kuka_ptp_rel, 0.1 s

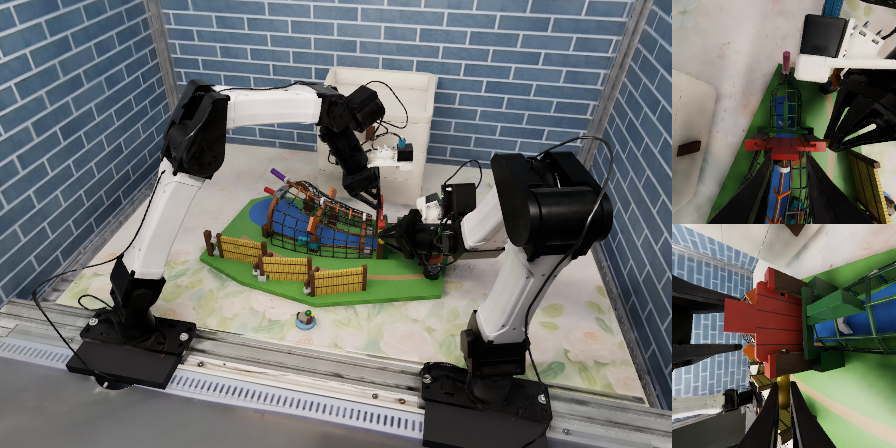R joints 17 82 22 25 -42 48, 275 -108 95, 40 81 -43, 7 -50 -86, 11. L joints -43 124 112 -55 18 34, 339 -78 142, 5 -48 -88, -99 -15 2, 35. Camera -467 -153 704, 77 15 -62, 20 -98 0

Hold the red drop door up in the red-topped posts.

R: GRIP(0.0)
L: PTP_REL {A1 -1.35, A2 -0.42, A3 2.64, A4 -5.41, A5 -1.29, A6 -0.76}
L: GRIP(34.8)
